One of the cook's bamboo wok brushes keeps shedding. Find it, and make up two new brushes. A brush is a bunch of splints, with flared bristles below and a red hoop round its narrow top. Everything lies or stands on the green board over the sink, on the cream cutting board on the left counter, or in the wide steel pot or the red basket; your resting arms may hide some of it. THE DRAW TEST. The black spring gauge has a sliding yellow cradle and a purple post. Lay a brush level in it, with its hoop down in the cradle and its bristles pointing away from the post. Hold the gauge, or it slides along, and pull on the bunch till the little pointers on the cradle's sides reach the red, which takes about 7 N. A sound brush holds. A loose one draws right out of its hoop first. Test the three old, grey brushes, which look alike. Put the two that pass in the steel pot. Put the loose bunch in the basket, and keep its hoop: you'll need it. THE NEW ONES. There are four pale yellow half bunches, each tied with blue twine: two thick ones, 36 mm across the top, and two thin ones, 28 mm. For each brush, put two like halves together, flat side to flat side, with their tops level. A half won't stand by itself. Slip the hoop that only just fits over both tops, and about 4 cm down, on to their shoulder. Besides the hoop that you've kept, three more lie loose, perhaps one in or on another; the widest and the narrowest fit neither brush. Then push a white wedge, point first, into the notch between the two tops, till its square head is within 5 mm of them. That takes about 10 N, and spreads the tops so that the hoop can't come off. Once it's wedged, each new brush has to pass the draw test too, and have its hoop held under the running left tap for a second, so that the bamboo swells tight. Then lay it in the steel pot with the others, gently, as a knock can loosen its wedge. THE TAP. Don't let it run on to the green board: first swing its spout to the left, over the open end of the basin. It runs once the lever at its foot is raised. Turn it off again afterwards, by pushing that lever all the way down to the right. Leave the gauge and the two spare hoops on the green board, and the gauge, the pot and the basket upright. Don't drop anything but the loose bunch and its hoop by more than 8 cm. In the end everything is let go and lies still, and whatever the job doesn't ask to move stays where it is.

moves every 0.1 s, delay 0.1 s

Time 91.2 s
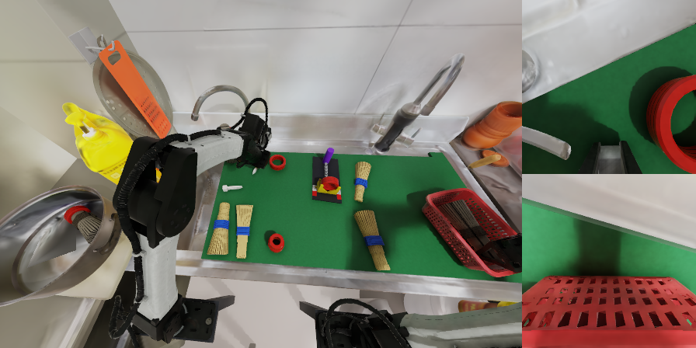C556 R652633270497600509402499479059 L497636357524587542588498452015

hold
R493486497499500504500 L500493497
R486473494498499507500 L500487495
R486455494498498507500 L499477492
R485444495498496505500 L499466489
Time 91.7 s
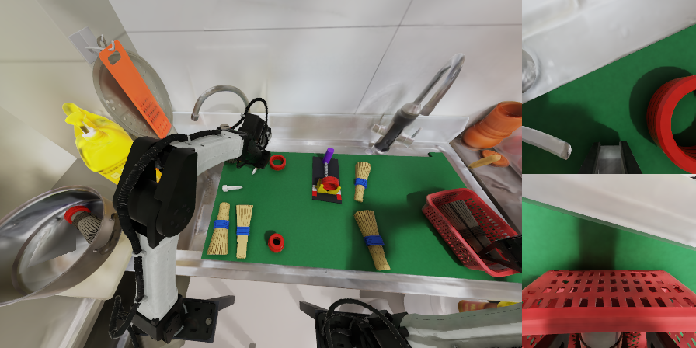C556 R652628270495600509402497480059 L497636357524587542588498453015

R474444499498483502500 L504460481500500501490
R462449503498470500500 L509456476
R449453505498458499500 L518459468503499500490
R445452511499450496500 L526468457
R439462514499445497500 L529480446
